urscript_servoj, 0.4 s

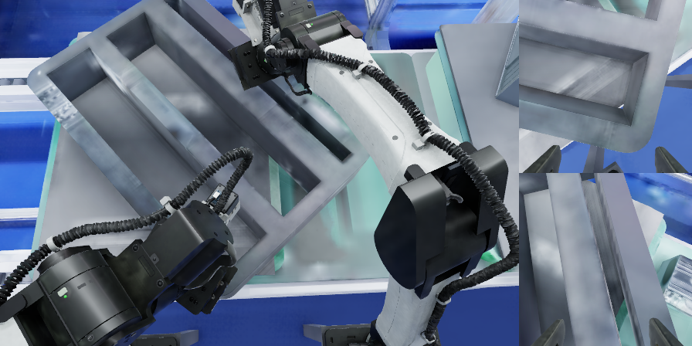R joints 21 116 104 -41 -5 -4, 489 -22 175, 53 29 -80, 46 -89 -2, 65. L joints -53 58 58 -67 -7 -15, 147 66 182, 32 -24 -92, -60 -80 -1, 72. Camera 62 0 713, 36 -4 -93, -4 -100 2
servoj([0.3730, 2.0174, 1.8073, -0.7208, -0.0786, -0.0658]) # right
rq_move(78) # right
servoj([-0.9291, 1.0184, 1.0137, -1.1723, -0.1187, -0.2658]) # left
rq_move(58) # left

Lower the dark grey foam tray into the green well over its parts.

servoj([0.4158, 2.1719, 1.9150, -0.5923, -0.1396, -0.1344]) # right
rq_move(80) # right
servoj([-1.0451, 1.0902, 0.9368, -1.0092, -0.1318, -0.2803]) # left
rq_move(60) # left
